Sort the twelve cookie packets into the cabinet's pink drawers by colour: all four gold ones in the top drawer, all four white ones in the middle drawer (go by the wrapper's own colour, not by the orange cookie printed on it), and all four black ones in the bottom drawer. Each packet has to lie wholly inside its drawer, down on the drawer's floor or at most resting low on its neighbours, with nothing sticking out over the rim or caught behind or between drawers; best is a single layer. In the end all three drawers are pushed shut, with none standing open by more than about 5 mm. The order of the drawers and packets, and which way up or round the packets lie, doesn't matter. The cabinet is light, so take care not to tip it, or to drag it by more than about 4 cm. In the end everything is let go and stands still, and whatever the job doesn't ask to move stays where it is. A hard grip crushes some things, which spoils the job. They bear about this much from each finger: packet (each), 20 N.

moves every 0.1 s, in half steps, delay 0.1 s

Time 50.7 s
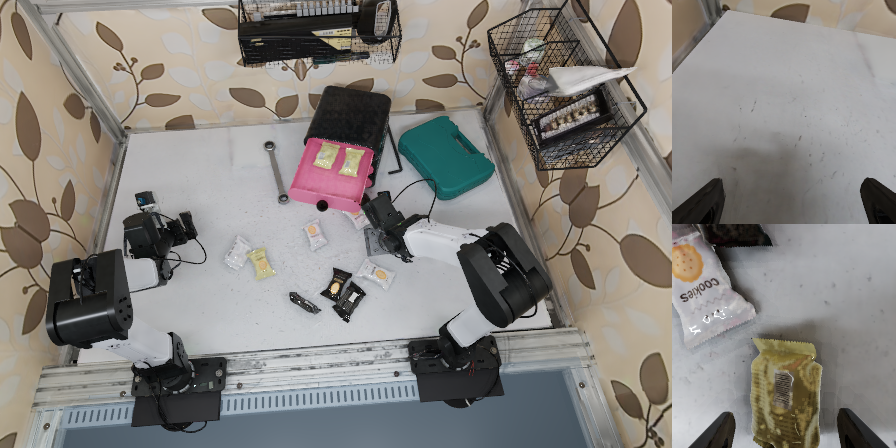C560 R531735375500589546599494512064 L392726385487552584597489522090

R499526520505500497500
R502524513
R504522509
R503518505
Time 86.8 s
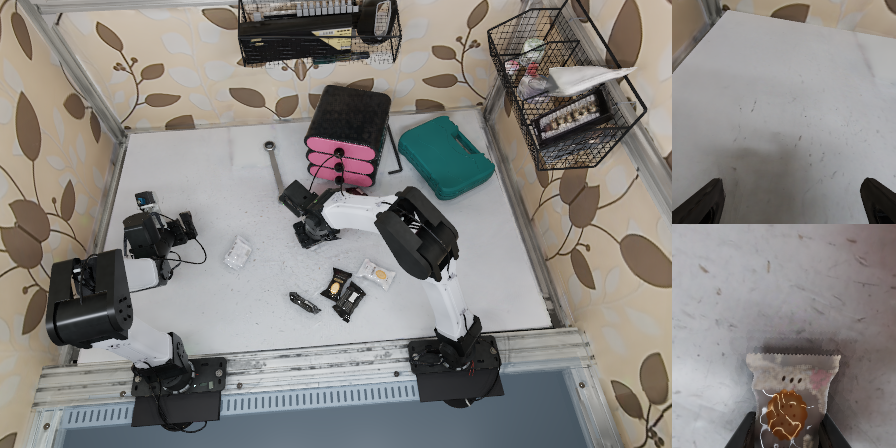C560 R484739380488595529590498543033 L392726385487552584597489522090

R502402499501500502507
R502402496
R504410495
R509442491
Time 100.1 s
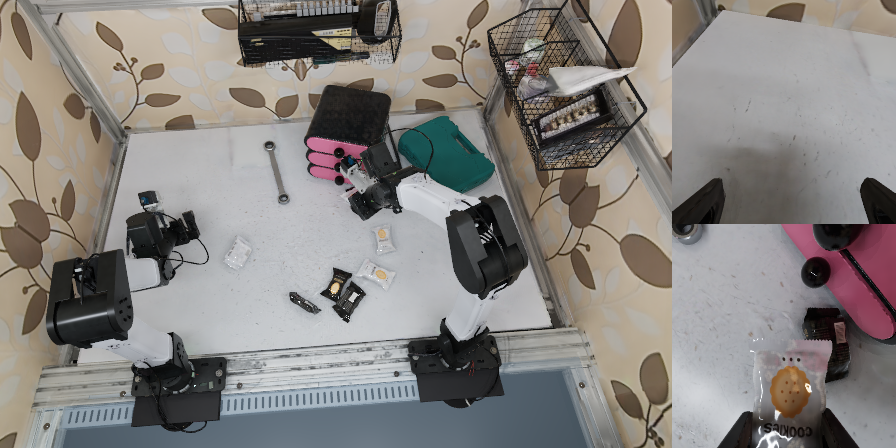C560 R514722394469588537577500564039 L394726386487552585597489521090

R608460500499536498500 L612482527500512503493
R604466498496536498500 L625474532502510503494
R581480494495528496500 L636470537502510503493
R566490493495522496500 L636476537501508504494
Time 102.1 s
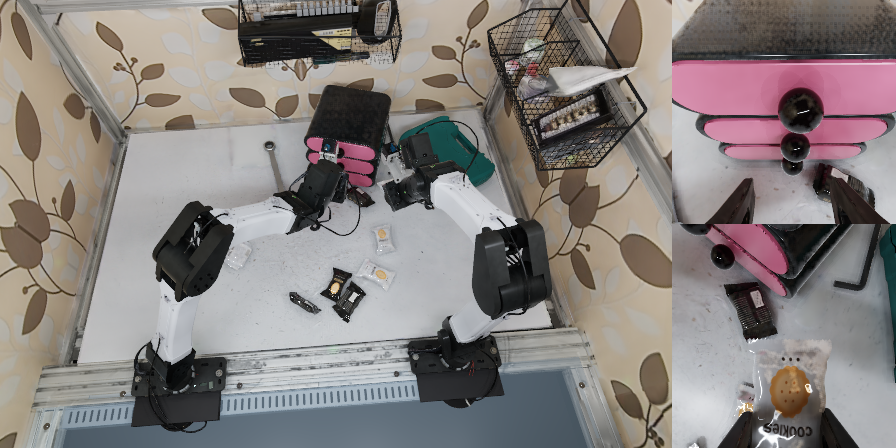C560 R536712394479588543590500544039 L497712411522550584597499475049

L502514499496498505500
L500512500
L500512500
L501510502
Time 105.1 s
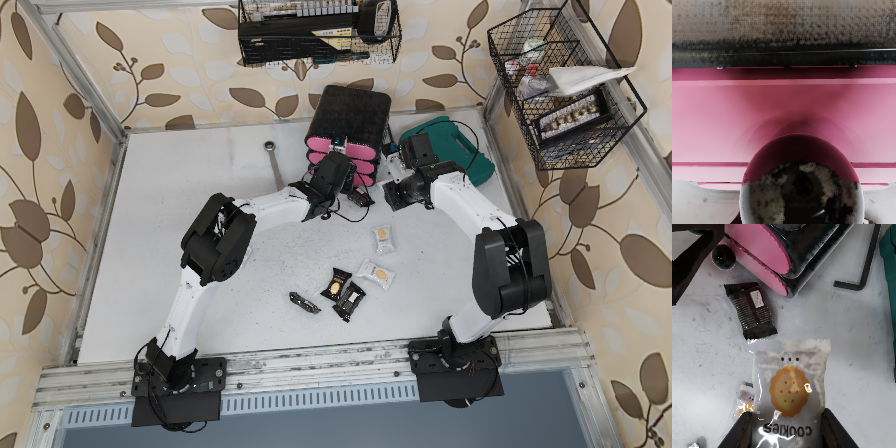C560 R536712394479588543590500544039 L501720422520552583597501477028

L503500498500500500495
L502500499500500500507
L496498483502500499500
L493494469503498498500
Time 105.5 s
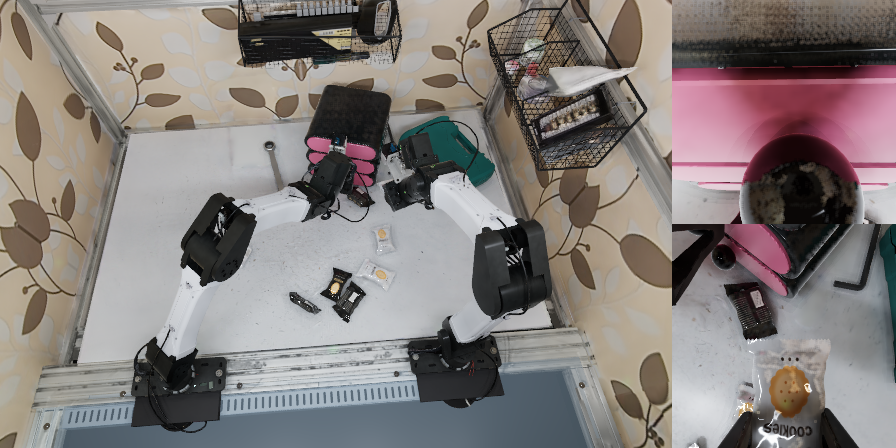C560 R536712394479588543590500544039 L501720422520552583597501477028

L484496445
L479496429
L478496420
L477498418
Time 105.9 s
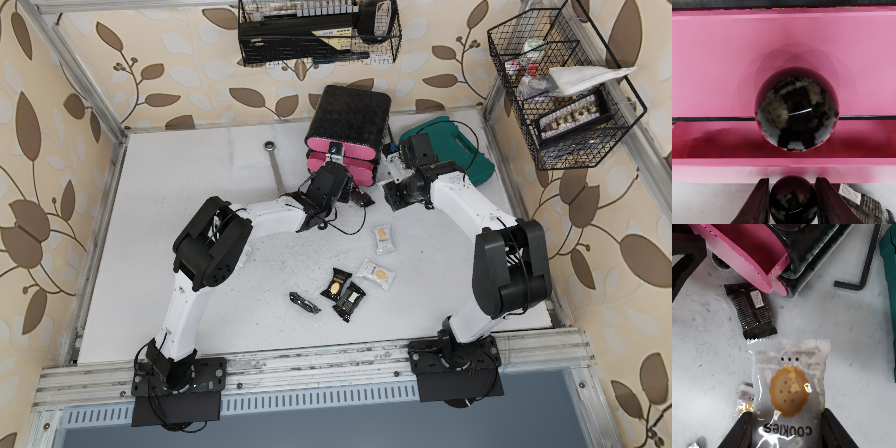C560 R536712394479588543590500544039 L499720415521550584597500476029

L477498418
L475498420
L475498420
L475498420
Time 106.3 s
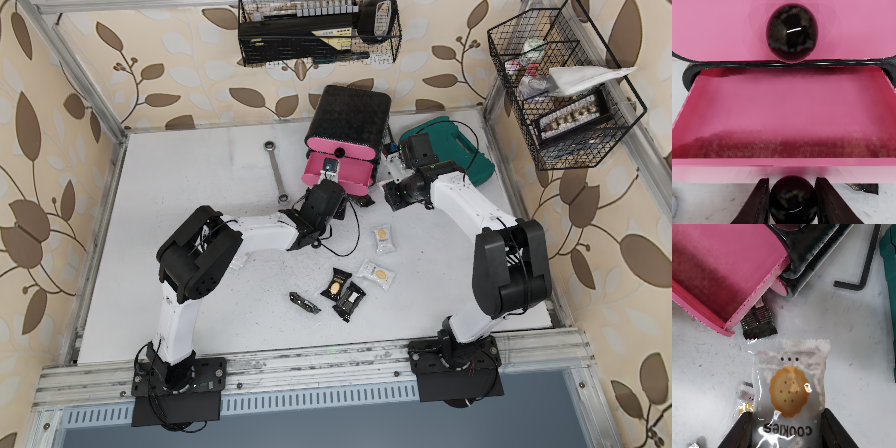C560 R536712394479588543590500544039 L497720404521550584597500476029

L475498420496496501500
L475498420
L478498430
L481498438
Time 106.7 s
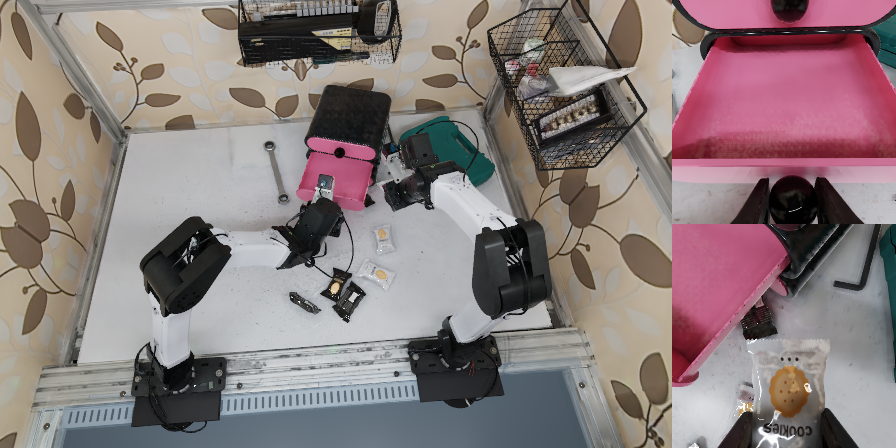C560 R536712394479588543590500544039 L494720391520551584597501476029

L484498453498498501500
L486498459
L489498471
L491498480
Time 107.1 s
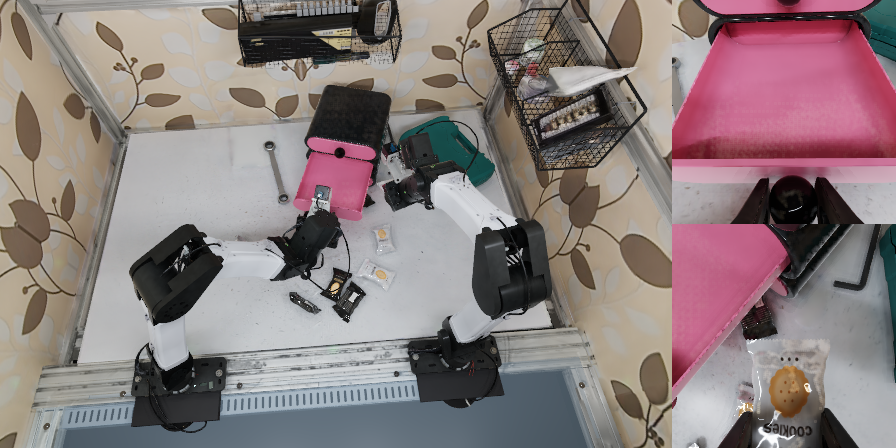C560 R536712394479588543590500544039 L492720384520551584597501476029

L492498486
L492498489
L492498489
L492498489
L493498490
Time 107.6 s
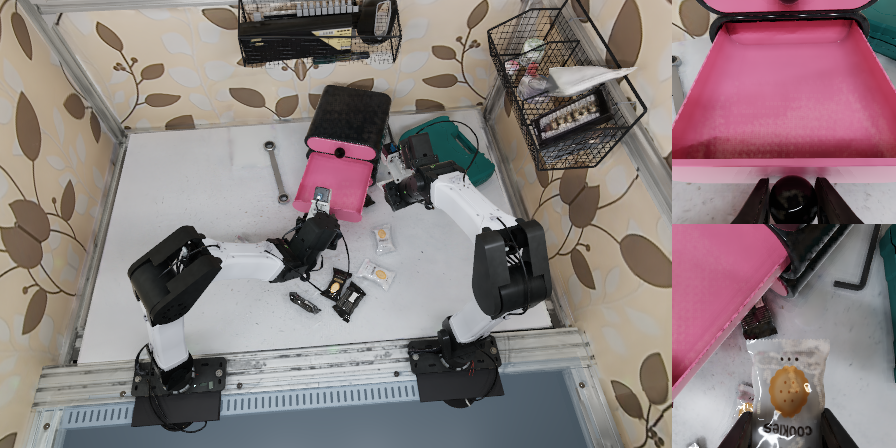C560 R536712394479588543590500544039 L492720383520551584597501476028

L494498495
L495498496
L494498499
L496498501
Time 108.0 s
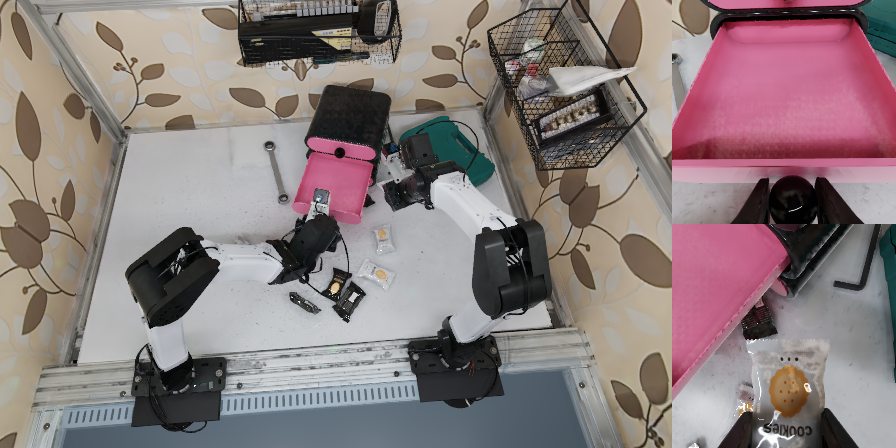C560 R536712394479588543590500544039 L492720382520552583597501476028

L497498502
L497498502
L497498502
L497498502
L497498502
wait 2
L498498501500500500514
L498498501500500500510
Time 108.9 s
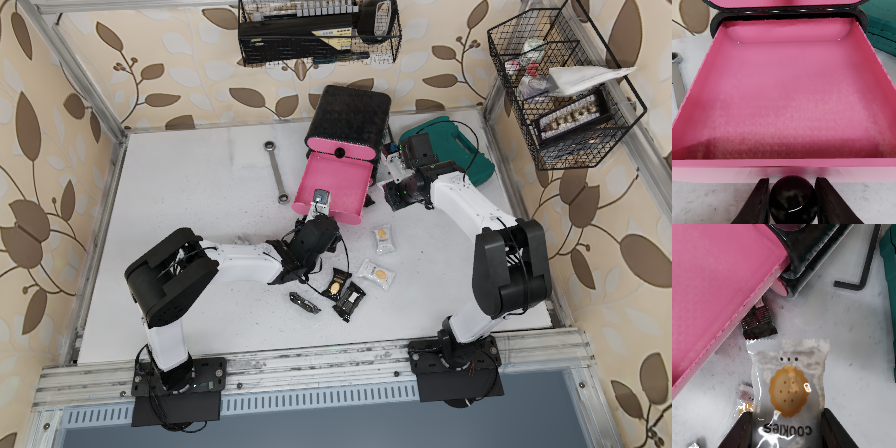C560 R536712394479588543590500544039 L491720382520552583597501476031

L501496502500500500515
L505494504502500499508
L501474487502500496505
L497456471
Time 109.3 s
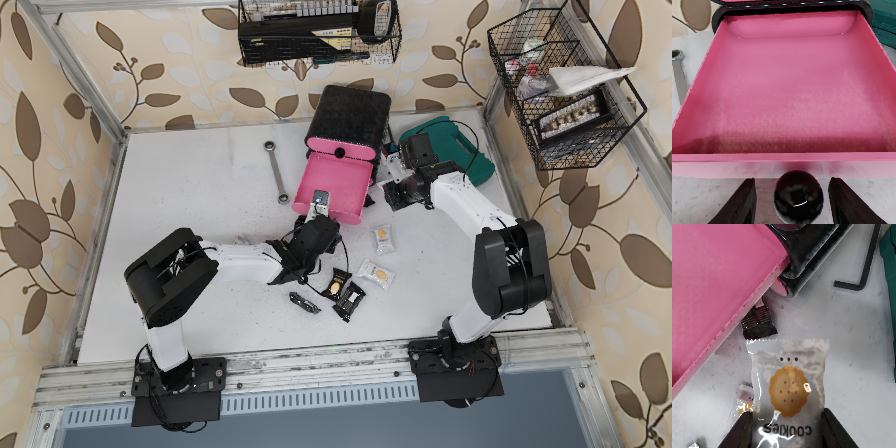C560 R536712394479588543590500544038 L491721381519553583597503476047

L470450457496500498500
L450458450490500500500
R478492496503508500500 L406486449477498506505
R458484493506516501500 L376510445468498510505
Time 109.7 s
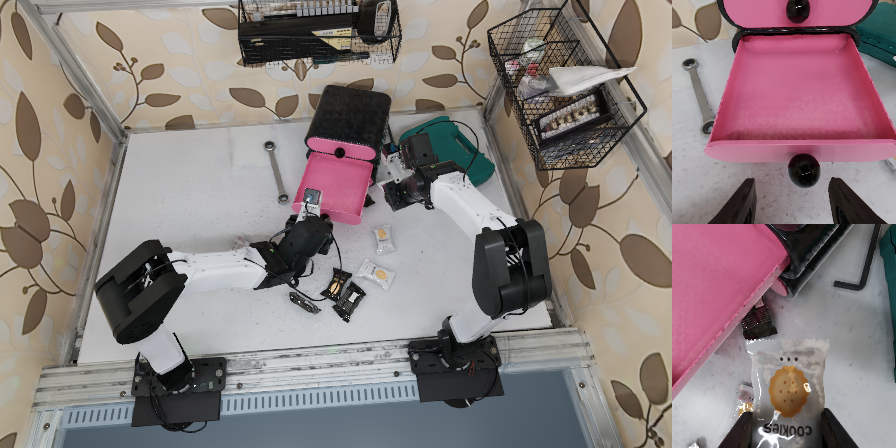C560 R536712394479588543590500544038 L487712376520552583597500476047

R420470488513532501500 L350524444459496512507
R391458484520546503500 L344528441455498512505
R370452503525564504500 L346530434451502510506
R365446527532580507500 L349534428449504511500
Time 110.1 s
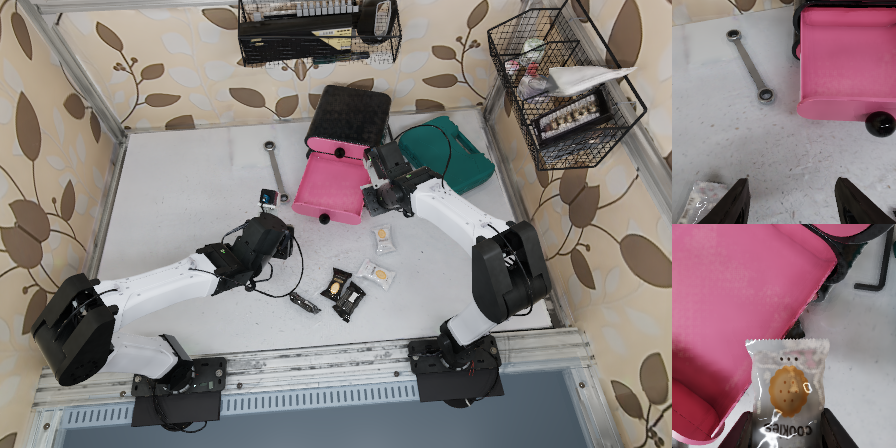C560 R521709389485586548594497535038 L461708369514563576598500482056

R372466565532588507500 L354538424448508512506
R388494581529592504500 L362540421446512514500
R429522587523582498500 L387540426449514511500
R458534583520568498500 L412536430454518508500
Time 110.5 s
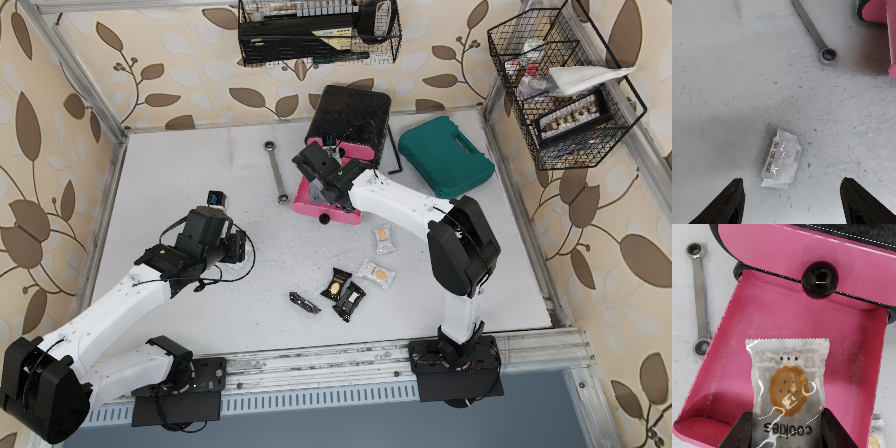C560 R495704398499577563600499502038 L434708361507577564599500490063

R497550568514548495500 L452528446465520505500
R515560560510532493500 L476516463476520500500
R522560553505518494500 L501504480486518498500
R521556554507512495500 L507496493492514496500
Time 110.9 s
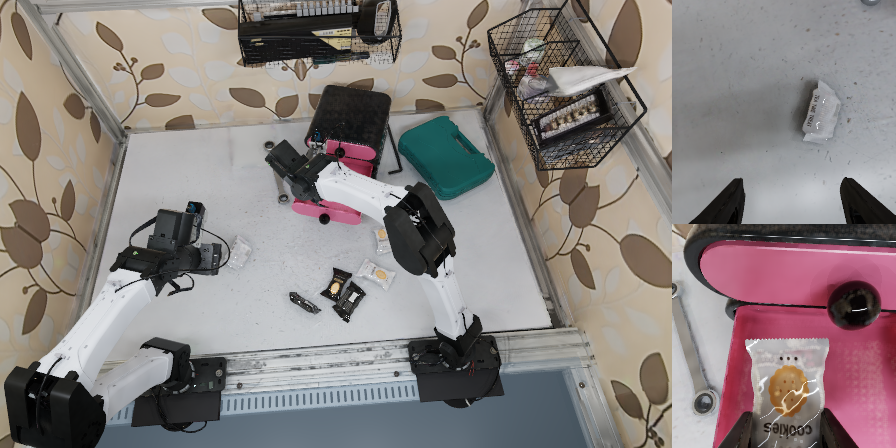C560 R490711407513574566598499482038 L423713353504587550599502487063

R518542553507508495500 L513492501497510495500
R513538547505506497500 L511490505499508496500
R510538542503502493500 L510490508499506496500
R507536541503502493500 L510490508499506496500
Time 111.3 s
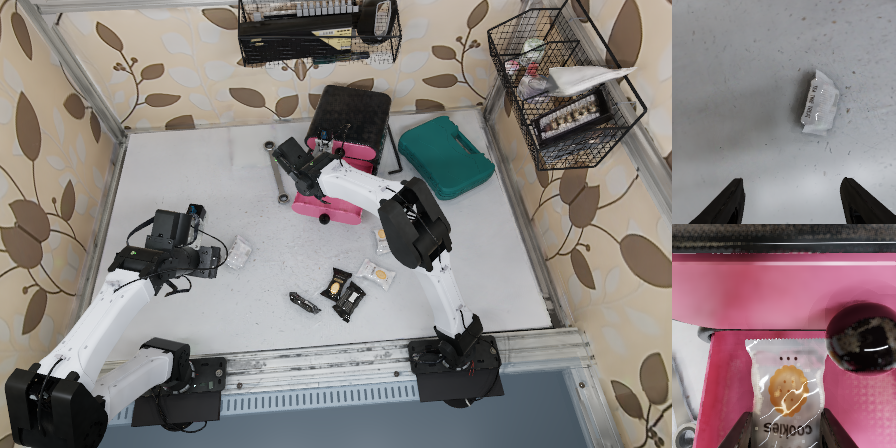C560 R493716413515573567597501477038 L423713352506588547599502484063

R503528532503500493500 L507492507
R499518523 L505500504
R499514516
R499514513
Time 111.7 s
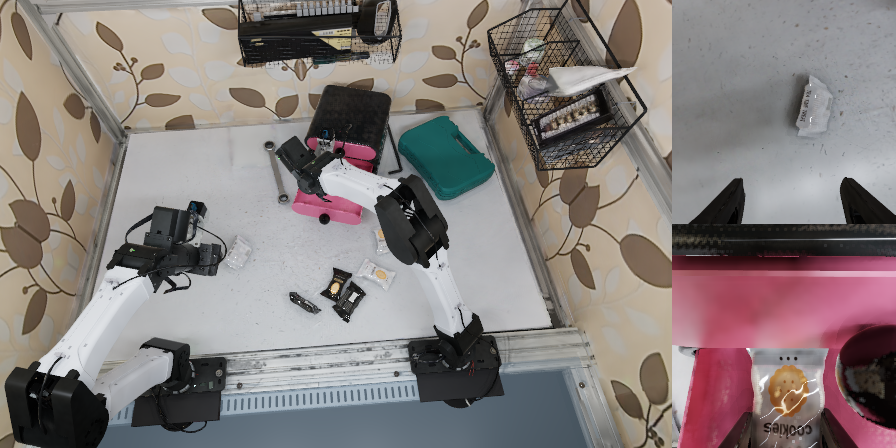C560 R493718416516573567597500477038 L424712353509588547598500482063

R499514513500500497514
R501514512499500496512
R501512509499502496506
R502510506
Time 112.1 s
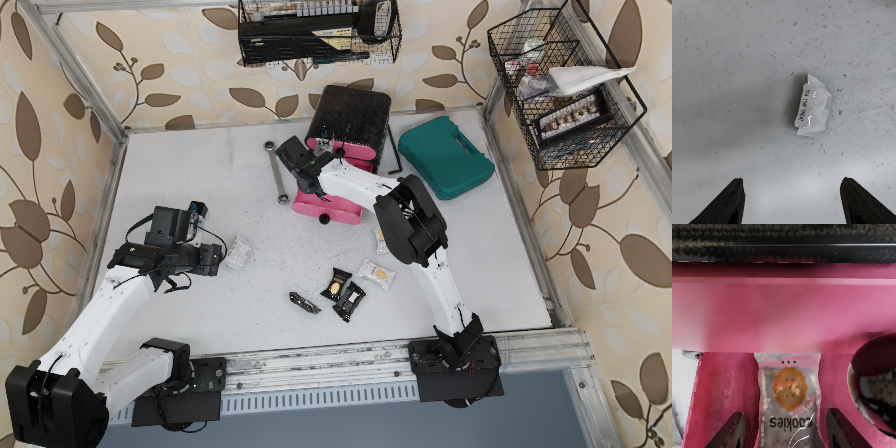C560 R493718417516572567598500478050 L424712353509588547598500481063

R504506502
R504502499
R506500498
R503502498
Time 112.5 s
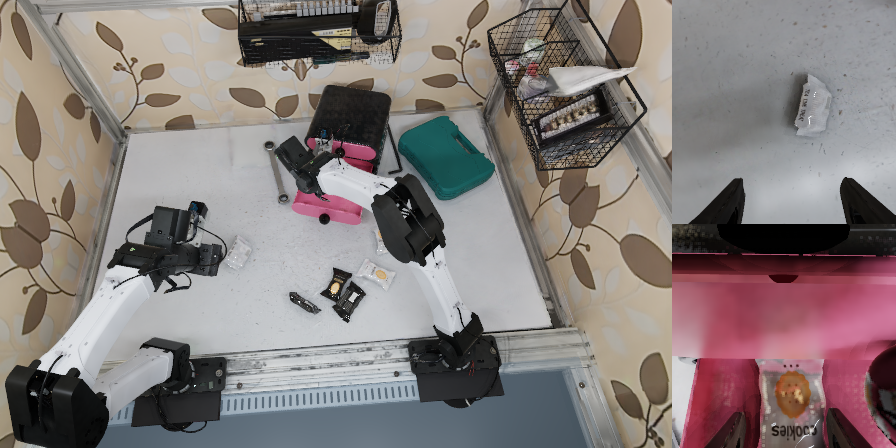C560 R493720418516572567597499477050 L424712353509588547598500481063

R503502498
hold
hold
hold
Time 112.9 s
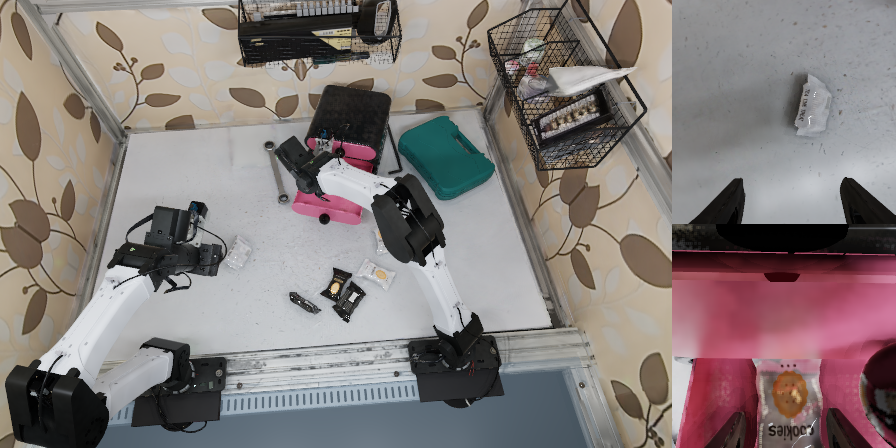C560 R493720418517572567597498477050 L424712353509588547598500481063

hold
hold
R498486487
R493472473
R489452456
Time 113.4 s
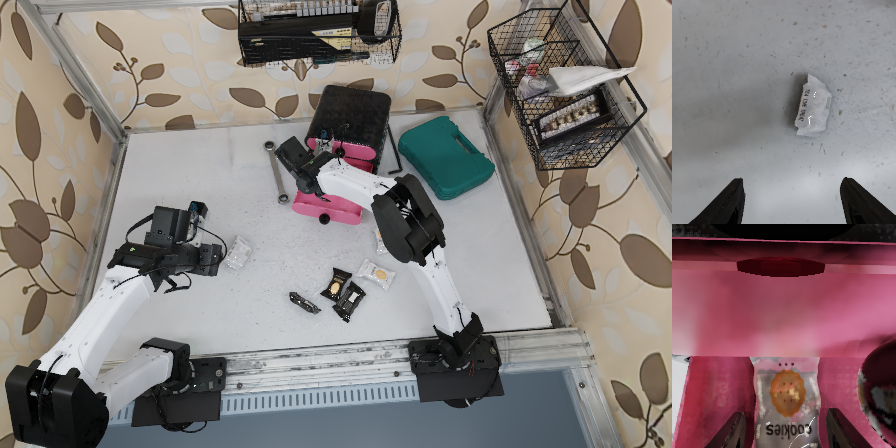C560 R493720418518572567597497477050 L424712353509588547598500481063

R485430444
R482402422506498505500
R486378410509496509500
R516372394509492509500
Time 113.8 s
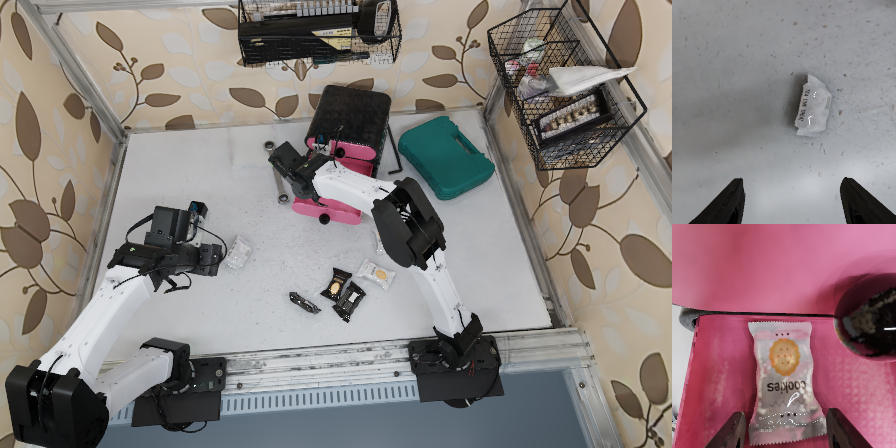C560 R492715410519573565597494477050 L424712353509588547598500481063

R548386381503490505500
R576414376501486502500
R583430378501482502500
R586470389501478502500
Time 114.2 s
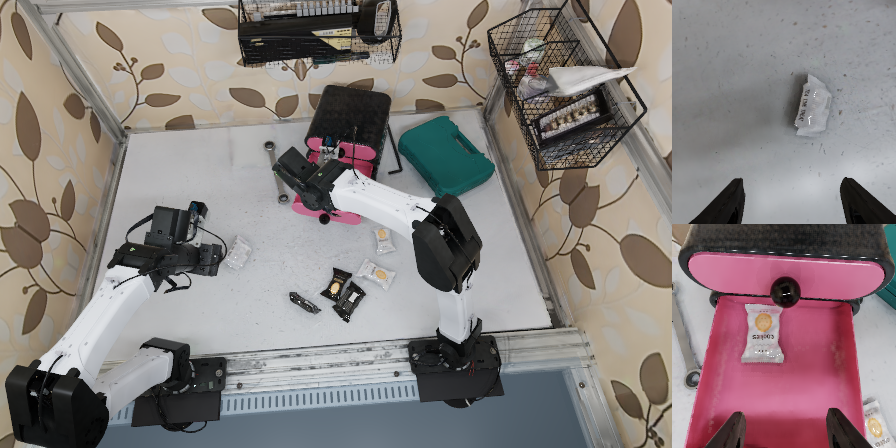C560 R499699393514572568598497482050 L424712353509588547598500481063

R584500400501474502500
R581548421500472503508
R574578438499470506508
R563594458501470509510
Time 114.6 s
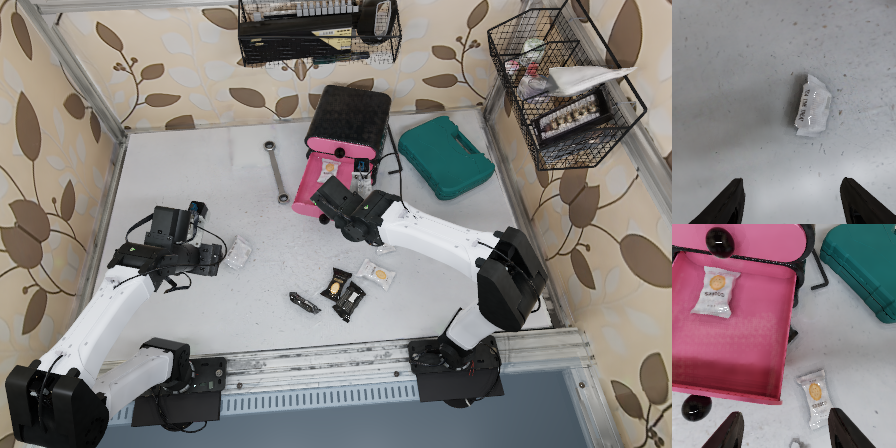C560 R517702377510573568599494492055 L424712353509588547598500481063

R555596474504472512505
R536578485508472514506
R520560491509472516500
R500532500510476518500
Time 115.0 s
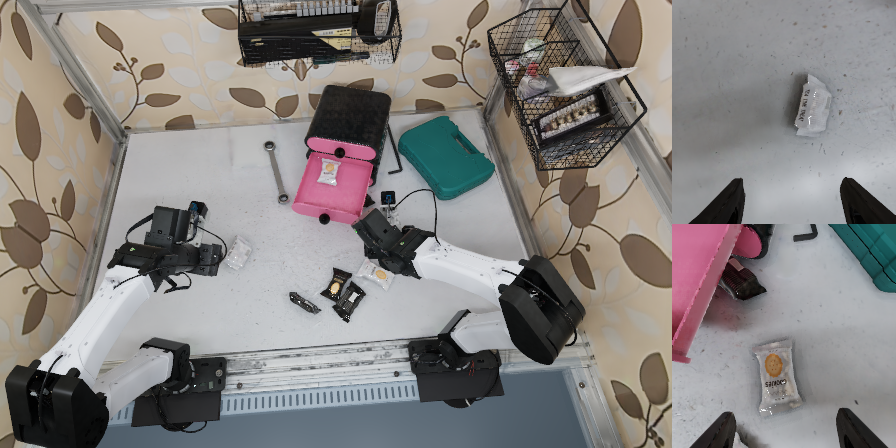C560 R532720370506575566600491500064 L424712353509588547598500481063

R490516502511480516500
R479498505510484515500
R479492505509486513500
R481488504506490513500
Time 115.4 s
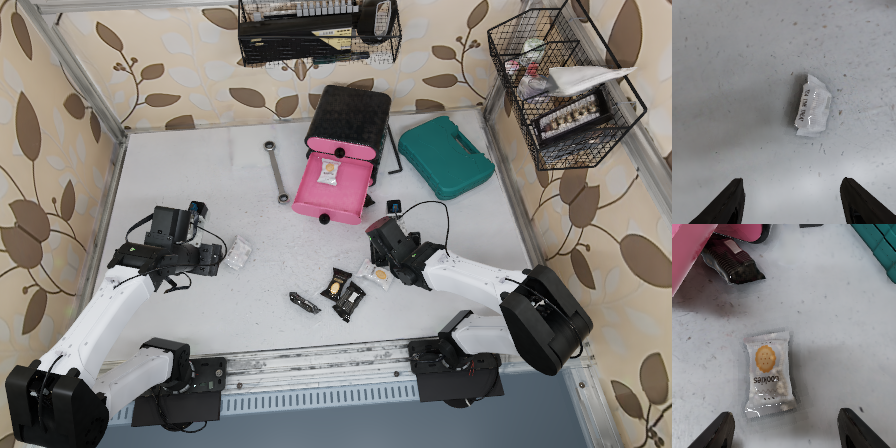C560 R534725369500574567600494506064 L424712353509588547598500481063

R484492501505492511500
R486494498504492509500
R488494496504492509500
R490496497503494508500
